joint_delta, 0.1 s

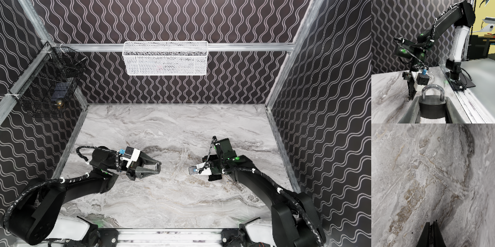R joints 22 74 42 -27 -23 -78, 260 -132 98, 29 54 -79, 90 14 42, 5. L joints -23 82 27 70 77 -10, 196 43 247, -18 -98 6, -98 17 -6, 32. Camera -121 -66 892, 63 0 -78, 0 -100 0

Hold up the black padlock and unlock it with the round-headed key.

R462428402771405667495 L500500500500500500468
